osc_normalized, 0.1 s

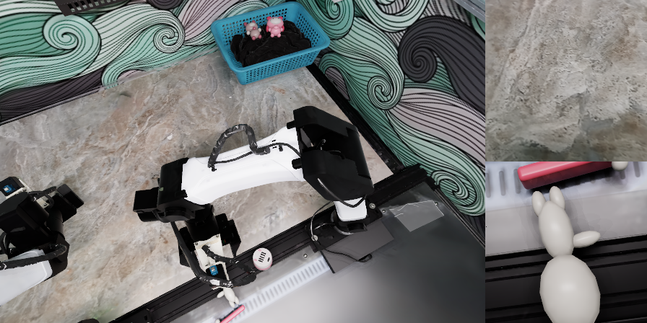R 55 26 89, -51 4 -86, 11 99 -1, 79. L 369 354 70, 81 24 -53, 28 -96 -2, 94. Camera -39 4 700, 41 -20 -89, -44 -90 0

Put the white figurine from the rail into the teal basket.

[-0.041, -0.009, -0.064, -0.015, 0.007, 0.001, -0.70, 0.000, 0.000, 0.000, 0.000, 0.000, 0.000, -1.00]
